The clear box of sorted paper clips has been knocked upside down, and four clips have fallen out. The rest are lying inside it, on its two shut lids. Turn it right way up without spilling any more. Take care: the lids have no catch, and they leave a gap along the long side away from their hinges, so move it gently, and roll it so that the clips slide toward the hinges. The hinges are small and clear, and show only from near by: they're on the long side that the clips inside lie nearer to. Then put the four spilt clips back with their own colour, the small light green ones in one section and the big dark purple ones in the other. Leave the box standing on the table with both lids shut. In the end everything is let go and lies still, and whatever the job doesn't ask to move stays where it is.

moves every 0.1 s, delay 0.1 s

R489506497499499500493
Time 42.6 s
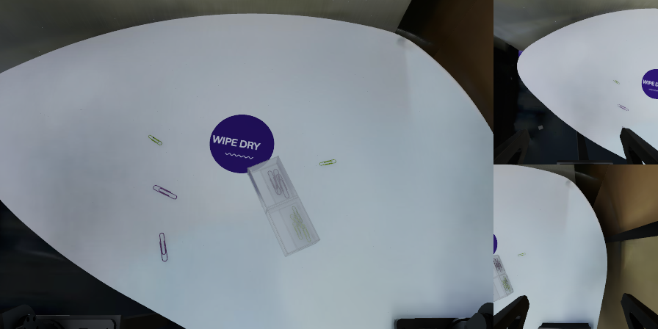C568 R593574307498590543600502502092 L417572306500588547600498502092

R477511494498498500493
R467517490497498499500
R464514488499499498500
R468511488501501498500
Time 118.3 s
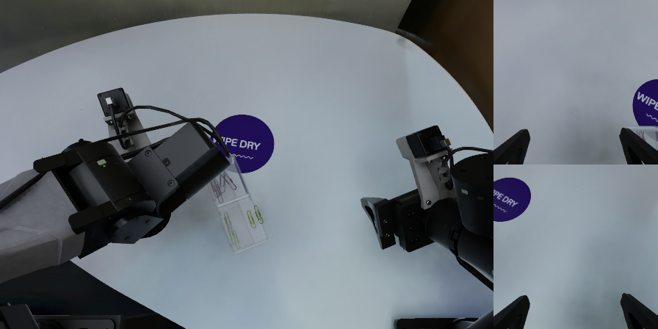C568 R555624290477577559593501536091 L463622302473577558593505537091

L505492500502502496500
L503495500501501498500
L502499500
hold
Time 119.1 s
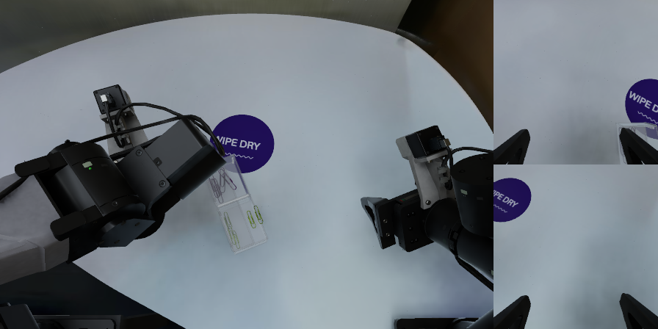C568 R553626289476580556593501538087 L462620302476577559593501535091

R462511508489503495494 L465496500
R468501512494505498494 L472496500
R467500512494505498494 L473497500
R465502510493505497494 L473498501
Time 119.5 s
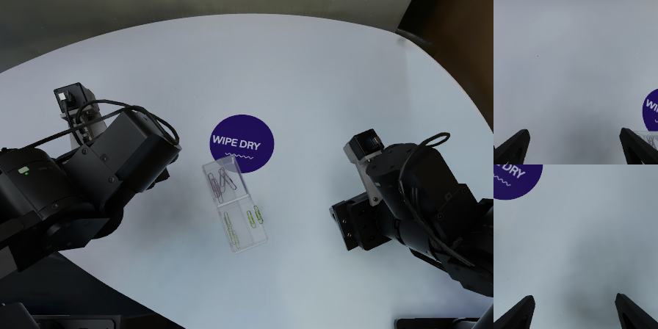C568 R542633289481589542592501539078 L452618301476577559593501537091

R469504507492504496494 L475499501
R469507503489504494494 L479498501
R468509500487504493494 L483499501500504500500
R473509497487503493494 L487500501
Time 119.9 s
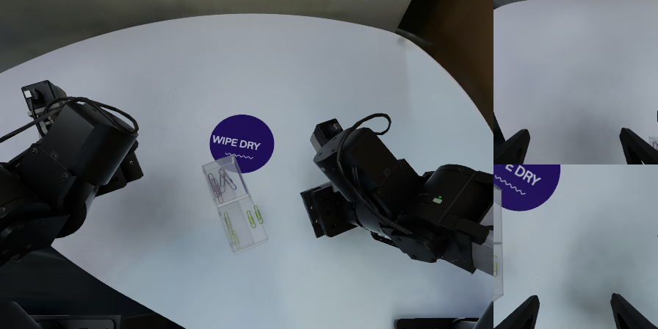C568 R530634292484592535593502537070 L443617301475577559593501537091

R476513490484502491494 L494500501
R481513486482502490494 L501500502
R481513485481501490494 L502501502
R485512482482500490494 L501501502
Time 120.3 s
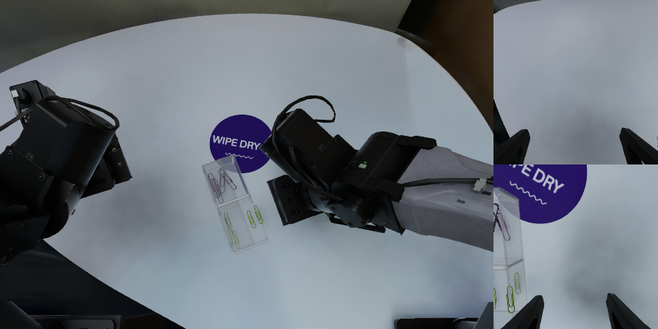C568 R519637294488596525593503536061 L442617301476577559594502535091

R492510479482500490494 L500501502
R495509479483500490494 L500501502
R497509480484500490494
R500509480486500491494
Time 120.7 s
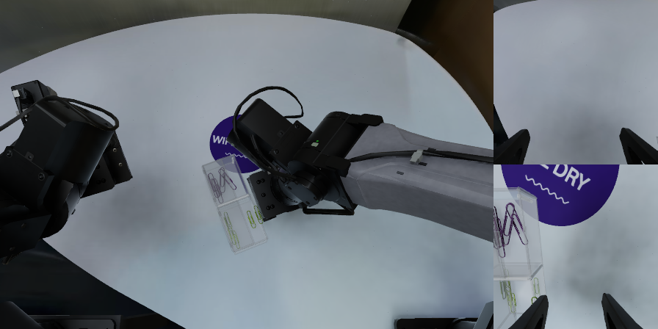C568 R513639293491598515593504536052 L442617301477577559594501535091

R502508481487500491494
R503507481488500491494
R501506482488500491494
R501506482487500491494
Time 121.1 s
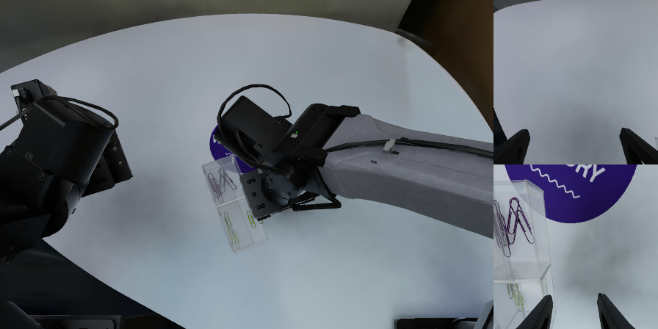C568 R511640291492599509593504536043 L442617302477577559594501535091

R504506482488500491494
R507506483490500491494
R510506483491500491494
R509505484492500492494
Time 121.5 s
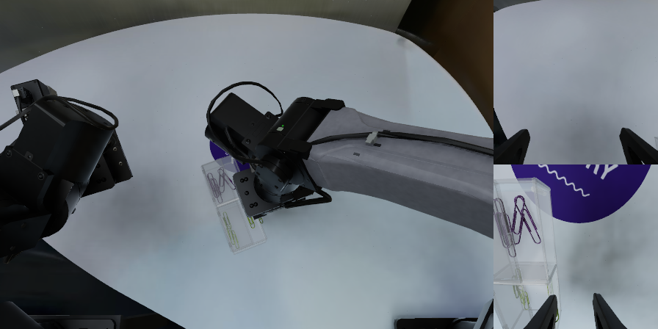C568 R509640291494600505593504536035 L442617302477577559594501535091

R509505485493500492494
R508504486493500493494
R509504487494500493494
R509503490495500494494
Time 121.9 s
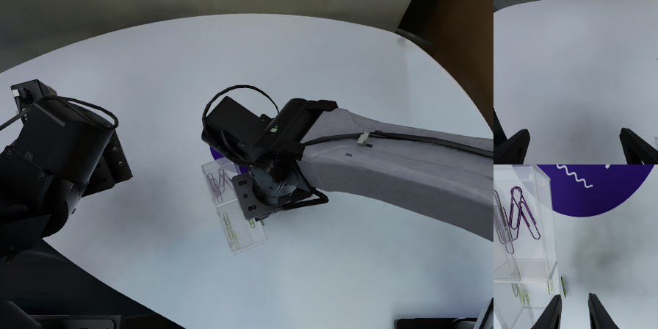C568 R510641289496600502593503536026 L442617302477577559594501535091

R508501493496500496494
R506500496498500497494
R503500498499500499494
R502500500500500499494
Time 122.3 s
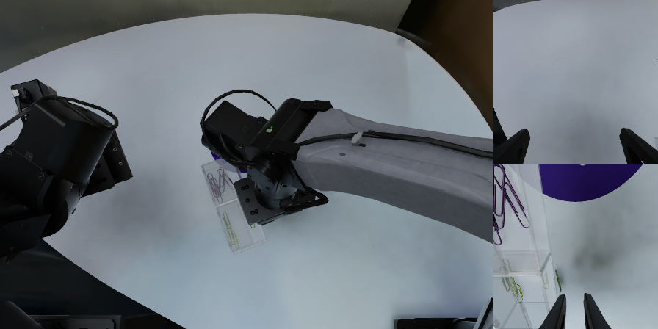C568 R512642287500600499593500535017 L442617302477577559594501535091

R500500501500500500494
R500500501501500500494
R499500501501500500495
R499500501501500500495
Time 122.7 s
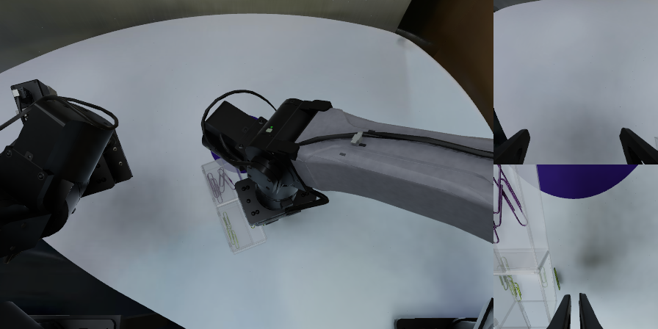C568 R512642287500600498594500535009 L442617302477577559594501535091

R500500501501500500495
hold
hold
hold
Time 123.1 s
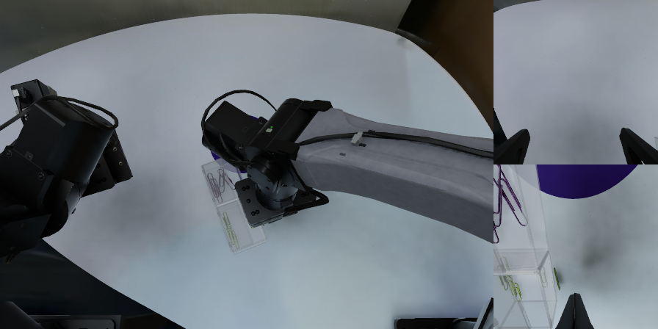C568 R512642287500600498594500535000 L442617302477577559594501535091

R494500508
R489500516500499501500
R484500519
R485501516
R490501508
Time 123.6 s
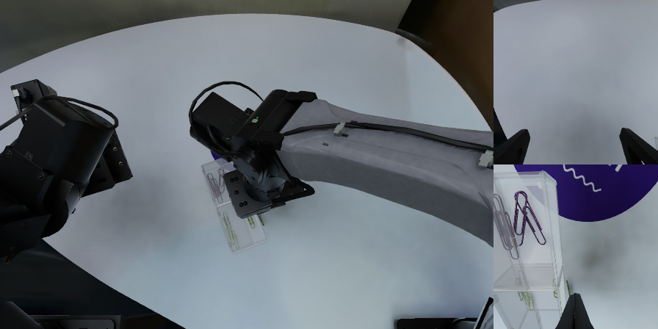C568 R505641291498600500594502535000 L442617302477577559594501535091

R493501502
R494501497498498498500
R493501495
R491501493
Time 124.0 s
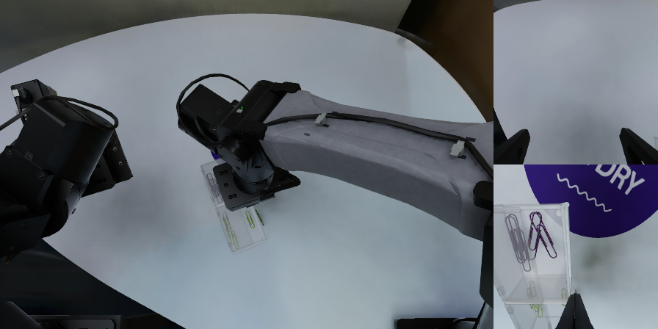C568 R503641293499600500593501536000 L442617302477577559594501535091

R490501492
R490501493
R491501494
R493501495
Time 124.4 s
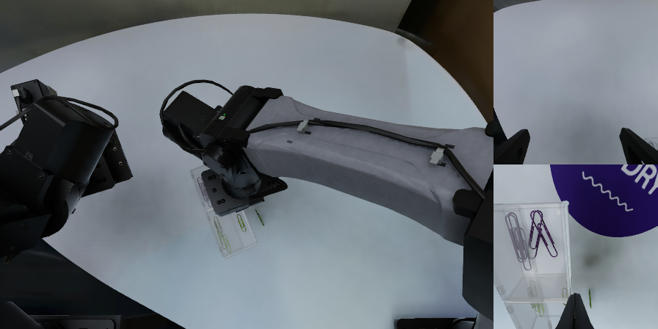C568 R498641291499600500593501537000 L442617302477577559594501535092

R494501495
R502501497
R509500498
R517499496499499498500
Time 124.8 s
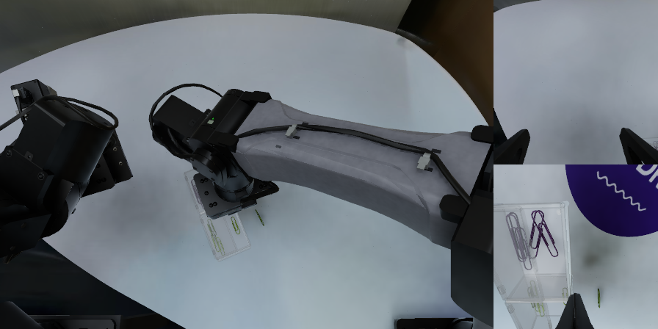C568 R497641290499600500593501537000 L442617302477577559594501535092

R521499493
R522496493500497499500
R517489496501496502500
R511485499502496505531
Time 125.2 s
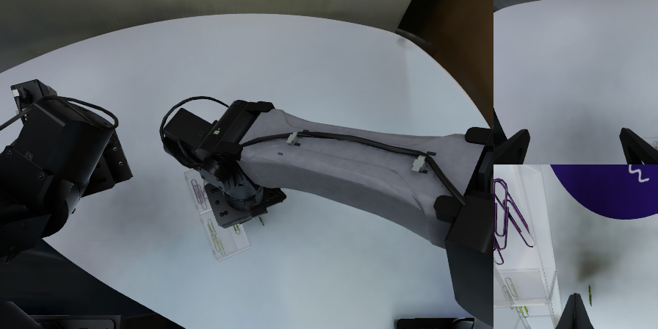C568 R503644286505600496592497538000 L442617302477577559594501535092

R508486500503496505531
R507490500503496505518
R506492500503495505500
R505492500503495505500
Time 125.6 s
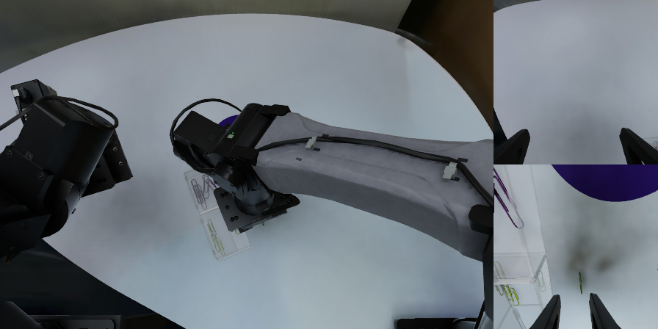C568 R506643284504600496592497539030 L442617302477577559594501535092

R502490502503496505500
R499490504503497505500
R498491505503497505500
R498491505503497505500
